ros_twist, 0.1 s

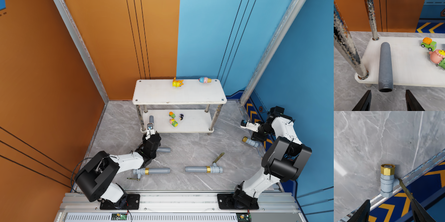R 334 -474 125, 28 -1 -96, 84 -48 25, 61. L 353 152 121, 93 5 -37, 5 -100 -1, 50. Camera -124 53 893, 65 1 -76, 0 -100 -1

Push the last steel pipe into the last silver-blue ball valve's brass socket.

right_twist: {linear: {x: 0.029, y: -0.020, z: -0.019}, angular: {x: -0.01, y: 0.01, z: -0.07}}
right_gripper: {position: 0.062}
left_twist: {linear: {x: 0.004, y: 0.001, z: 0.001}, angular: {x: 0.00, y: 0.00, z: 0.00}}
left_gripper: {position: 0.050}
